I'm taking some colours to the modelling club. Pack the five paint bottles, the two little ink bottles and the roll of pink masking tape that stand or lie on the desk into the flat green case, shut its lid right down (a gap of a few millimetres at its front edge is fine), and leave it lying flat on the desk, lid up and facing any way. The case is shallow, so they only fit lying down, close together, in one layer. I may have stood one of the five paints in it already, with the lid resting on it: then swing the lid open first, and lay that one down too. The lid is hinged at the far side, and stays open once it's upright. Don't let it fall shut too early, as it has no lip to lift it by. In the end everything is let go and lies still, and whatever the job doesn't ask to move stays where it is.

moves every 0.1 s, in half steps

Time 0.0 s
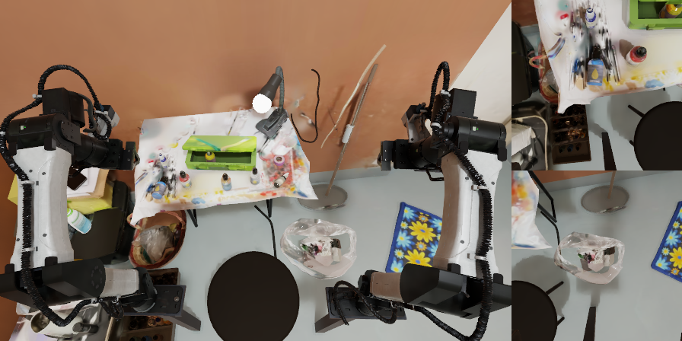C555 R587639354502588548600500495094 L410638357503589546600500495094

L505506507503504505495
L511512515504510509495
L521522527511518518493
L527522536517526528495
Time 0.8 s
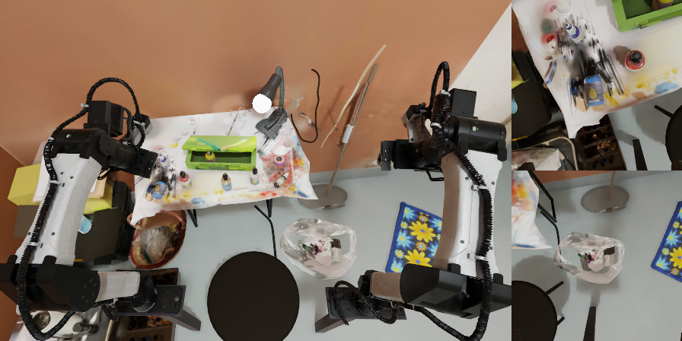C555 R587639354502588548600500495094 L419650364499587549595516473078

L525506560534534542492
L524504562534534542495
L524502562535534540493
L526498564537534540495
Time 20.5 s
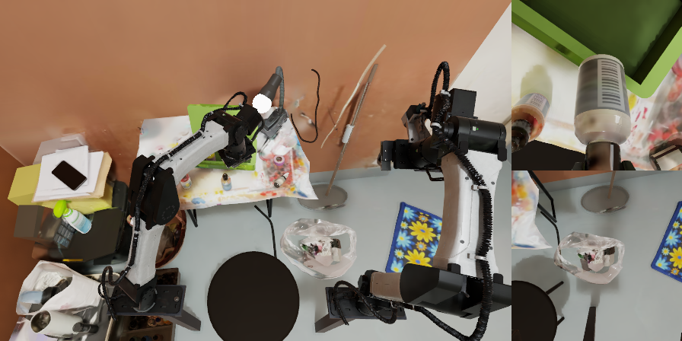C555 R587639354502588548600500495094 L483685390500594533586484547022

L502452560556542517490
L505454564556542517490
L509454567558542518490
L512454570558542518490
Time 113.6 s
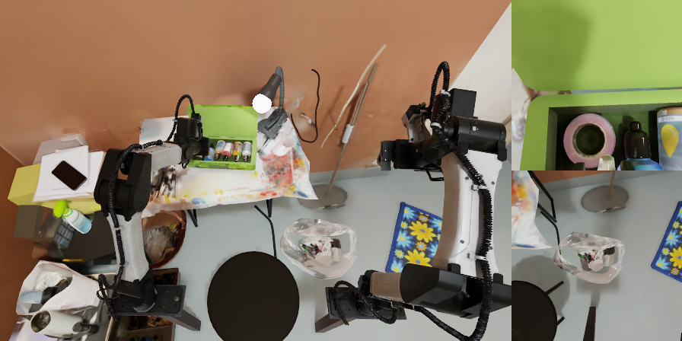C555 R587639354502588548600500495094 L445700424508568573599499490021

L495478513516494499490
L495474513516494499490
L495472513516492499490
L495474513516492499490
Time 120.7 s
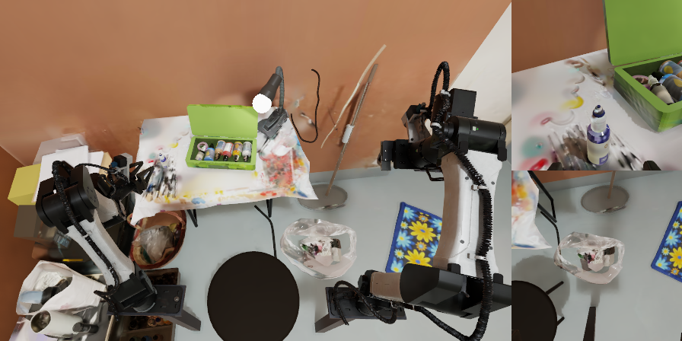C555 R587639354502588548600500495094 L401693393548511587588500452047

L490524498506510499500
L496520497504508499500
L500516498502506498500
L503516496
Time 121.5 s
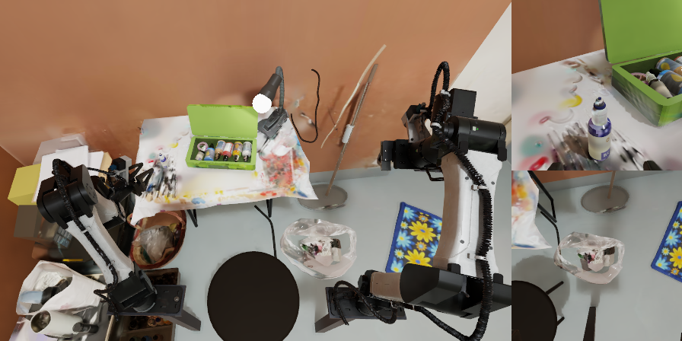C555 R587639354502588548600500495094 L401695393551509585586500449047

L498506500
hold
hold
hold
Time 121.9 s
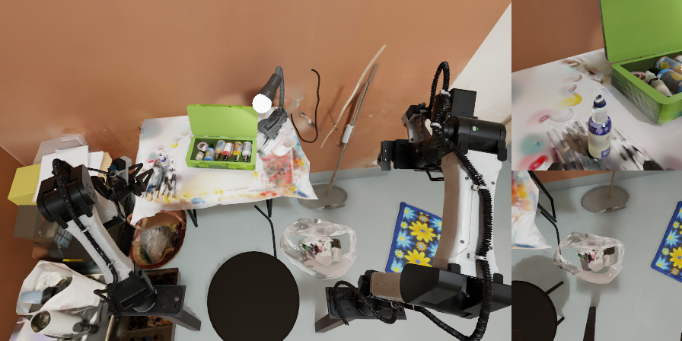C555 R587639354502588548600500495094 L400695393551509585586500448047

hold
L511504516
L521508535
L532510555
L539512567
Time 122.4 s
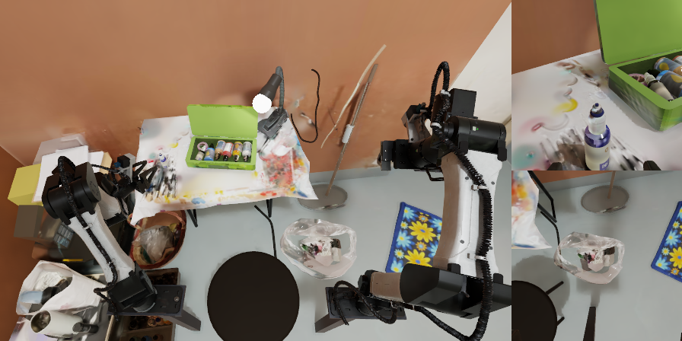C555 R587639354502588548600500495094 L404696398554508584584501445047

L534510566498494498500
L524510562498490498500
L516508552498488498500
L513506546498490498500
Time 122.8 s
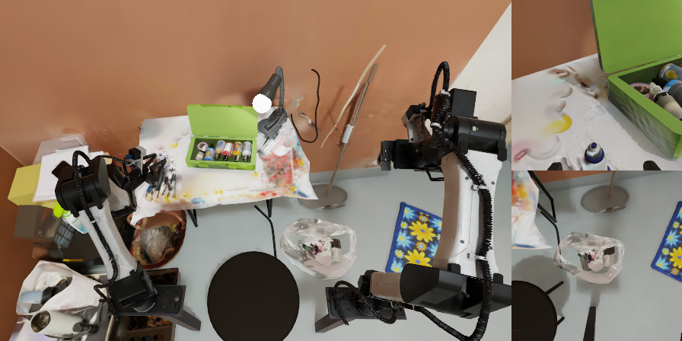C555 R587639354502588548600500495094 L409698406555508583583501445047

L506502530498490498500
L500502518496490499500
L498504512496490499493
L498504510496492499493
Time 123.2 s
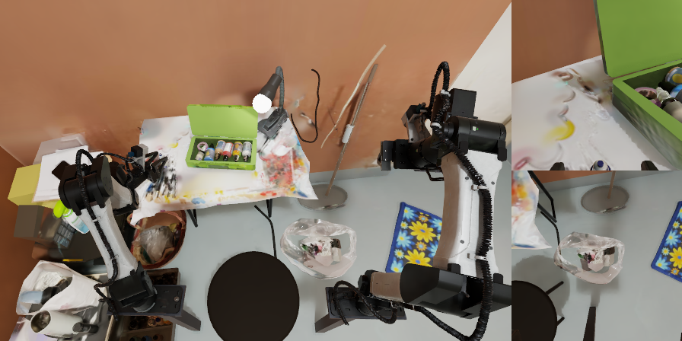C555 R587639354502588548600500495094 L410698408554508584584502446042

L498504508496494499486
L500504508496494499486
L501502506496496497486
L501502504496496497486
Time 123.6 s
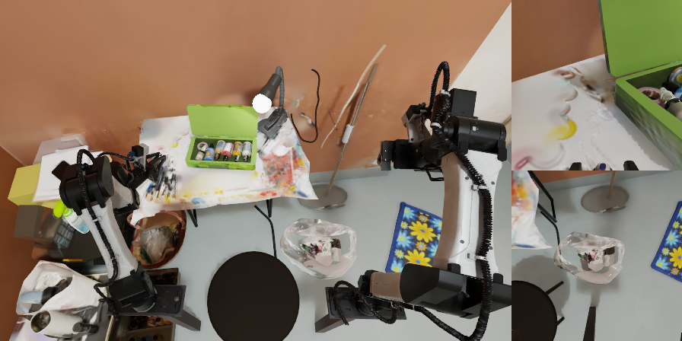C555 R587639354502588548600500495094 L410698409552508585585501448022

L500500502498498498486
L498500502498498500488
L498500500500500500489
L498500500500500500489
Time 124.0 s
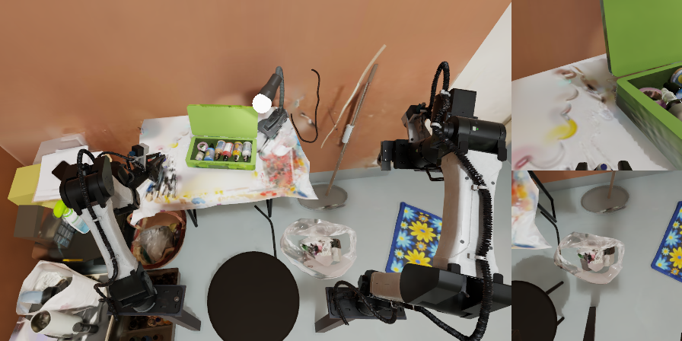C555 R587639354502588548600500495094 L410698409552508585586500448018

L500500500500500500493
L500500500500500500493
L500480500498500500493
L502462500
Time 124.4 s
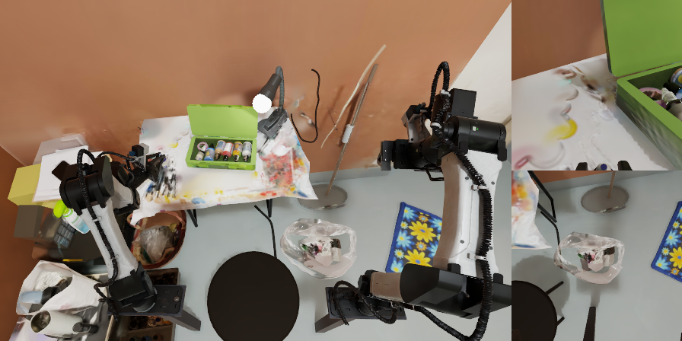C555 R587639354502588548600500495094 L410698409552509585586499448018

L511432506489494504490
L522402513482492507490
L537396518475488511490
L543416521468484516490
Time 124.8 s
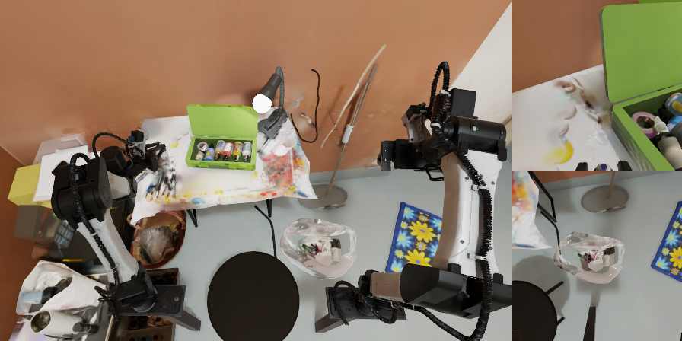C555 R587639354502588548600500495094 L414684412548517586588497452018

L540456522458480516490
L535486519450478516490
L530498514447476518490
L528496514449476518490
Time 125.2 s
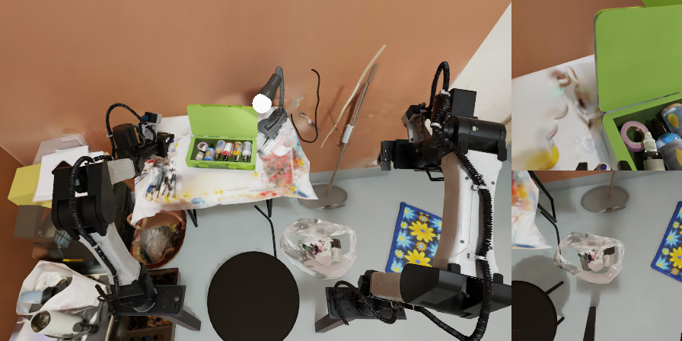C555 R587639354502588548600500495094 L422680417538540583592492461018

L528492512451476519490
L529492510453476519490
L529500510454476517490
L529520510452474515490
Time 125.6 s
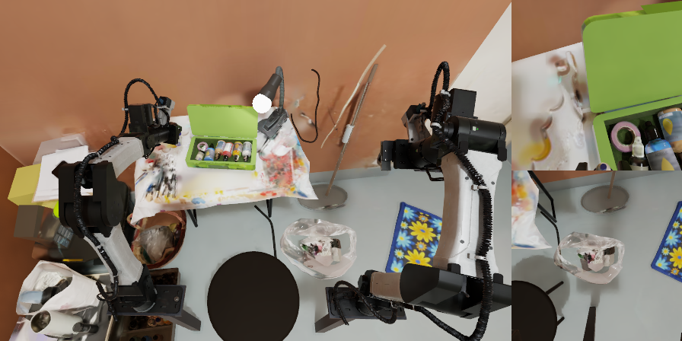C555 R587639354502588548600500495094 L430675422527558577596495471018

L527550509446474514490
L525572505442474515490
L526580503442474515490
L528578502444474515490
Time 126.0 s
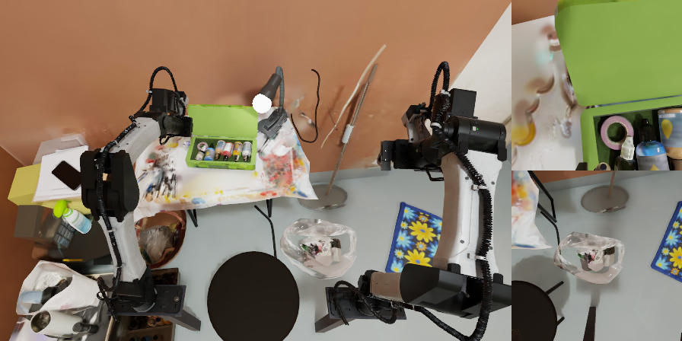C555 R587639354502588548600500495094 L437681426514577562598496482018

L519576496455478511490
L511574488464482509490
L500570480470484508490
L496550489480488506490
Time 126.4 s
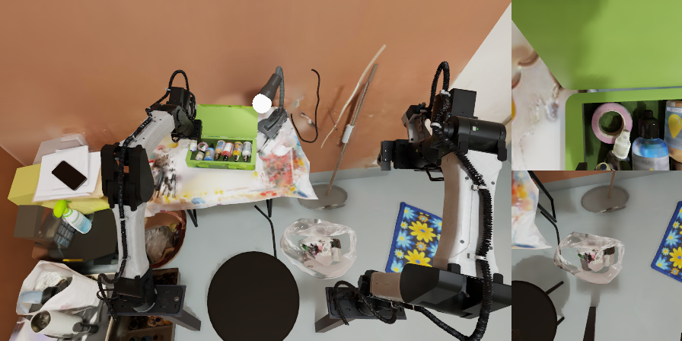C555 R587639354502588548600500495094 L440690426507587549599498490018

L499538496489492504490
L500530498496496501490
L500528500
L502532500
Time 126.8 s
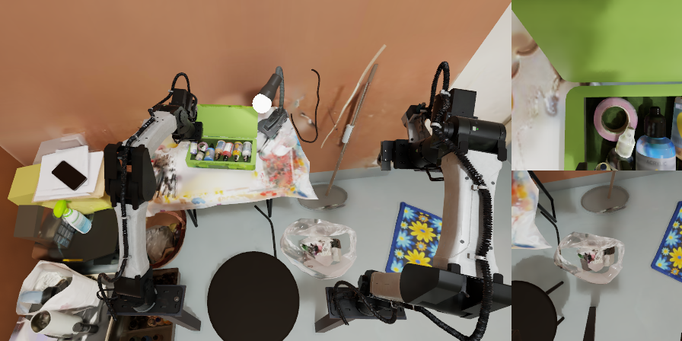C555 R587639354502588548600500495094 L439693425504589546600499493018

L502534500
L502534500
L504534503
L504534503
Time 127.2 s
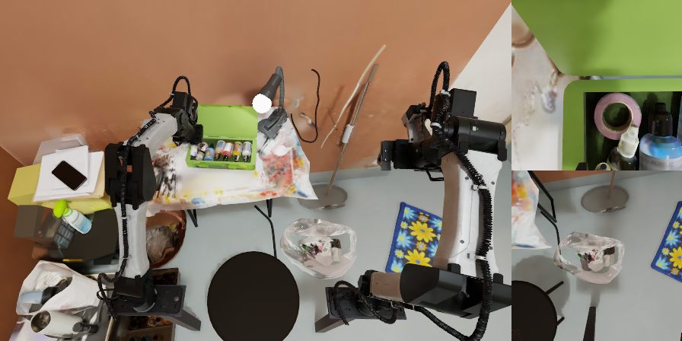C555 R587639354502588548600500495094 L439696424503589545600500493018

L503526507
L503518507
L503516507
L503518505
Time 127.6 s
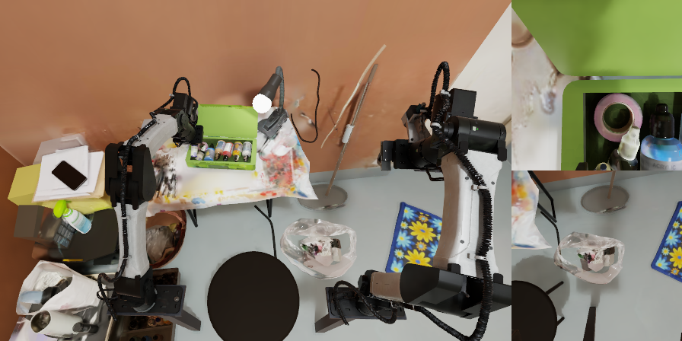C555 R587639354502588548600500495094 L439697424503589545600500493018

L503518505
L503516505
L503510505
L502510502
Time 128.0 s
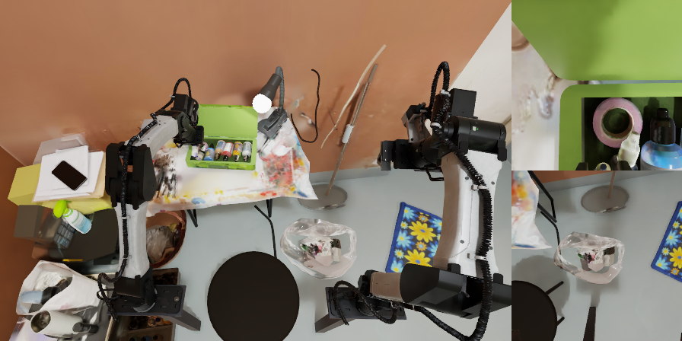C555 R587639354502588548600500495094 L439697425504589546600499493018

L500510498
L500508498
hold
hold
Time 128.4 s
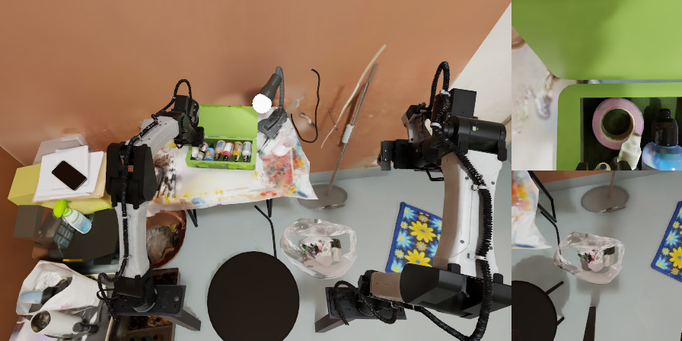C555 R587639354502588548600500495094 L439699425504589546600499493018

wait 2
L501496506504500499490
L500494512513500498490
L500490522525500499490
L500484531537500497490
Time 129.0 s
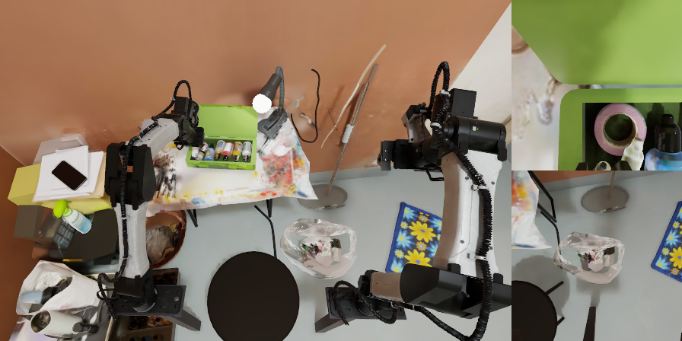C555 R587639354502588548600500495094 L439699426503586550600500494018

L501484537542500496490
L504484540542502496490
L505490534533504497490
L507494524524504495490
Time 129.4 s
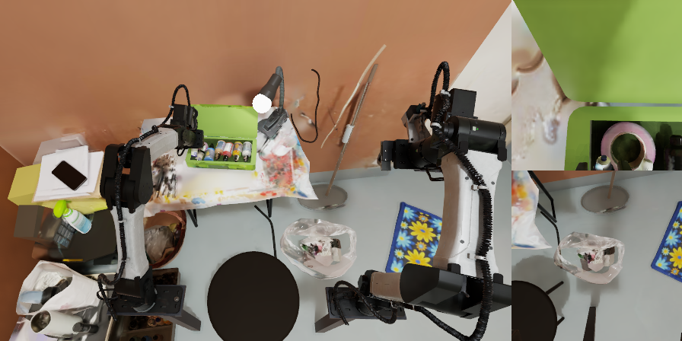C555 R587639354502588548600500495094 L438700428502579561600501495018

L507496516515504495490
L507498507509504496490
L507500495498504498490
L505504485488506498490
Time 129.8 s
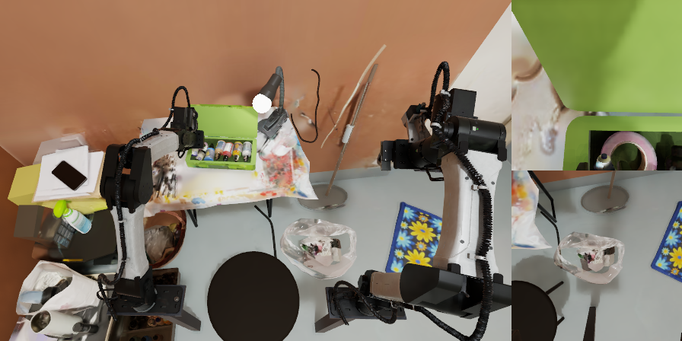C555 R587639354502588548600500495094 L438701429502576565600501496017

L504506478482506498490
L505506475478504500490
L505504476480504500490
L503504474478504500490
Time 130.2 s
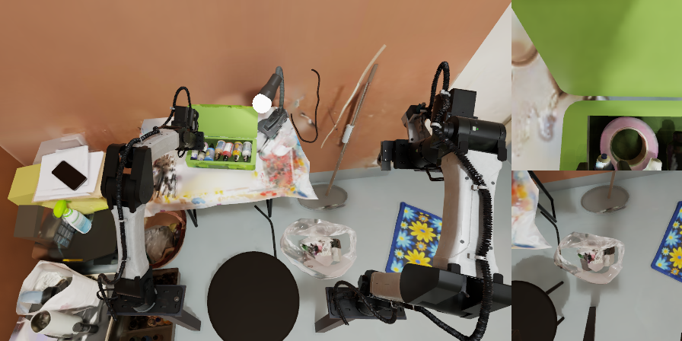C555 R587639354502588548600500495094 L438703427502581559600501495017

L503504474478504498490
L503502474478504498490
L502502478482504496490
L504502482486504497490
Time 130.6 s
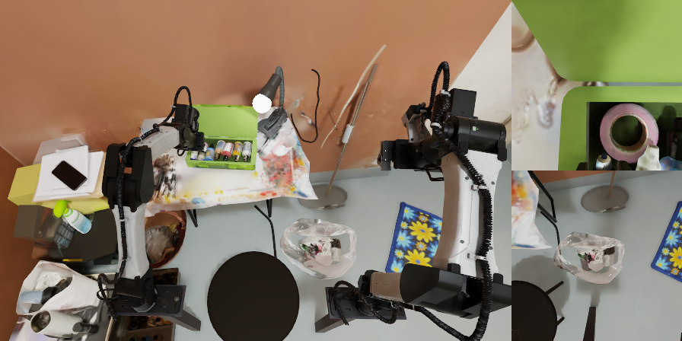C555 R587639354502588548600500495094 L438703425501584554600502495017

L503500486488502498490
L503500486491502496490
L502500488491502496490
L504500489493502496490
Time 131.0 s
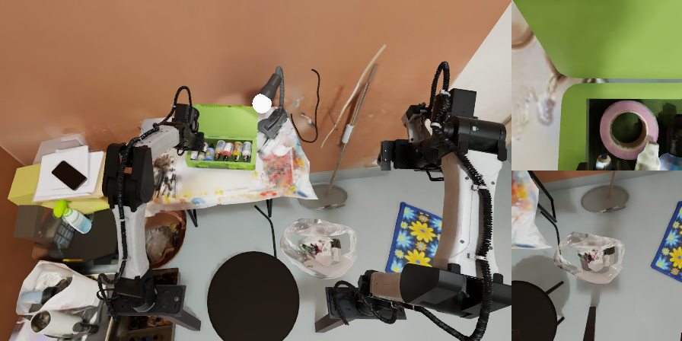C555 R587639354502588548600500495094 L438703425501585553600502495017

L502500490493502496490
L501500494
L501500496
L503500496
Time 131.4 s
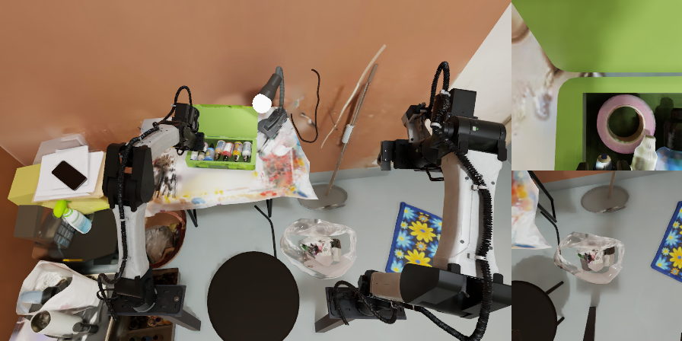C555 R587639354502588548600500495094 L439703424502586551600501494017

L503500496
hold
L509500498
L515500497
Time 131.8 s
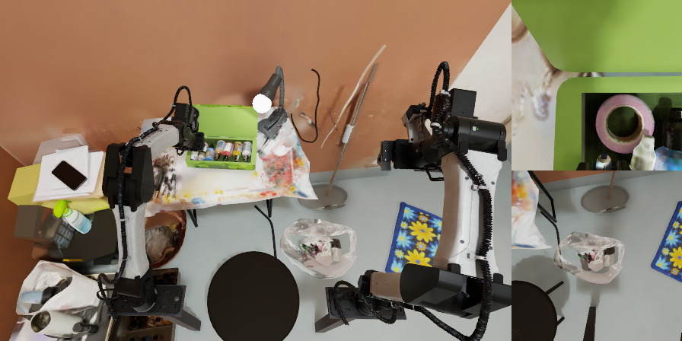C555 R587639354502588548600500495094 L439703424503586551600500494017

L519502496
L524502493
L524502493
L522502494
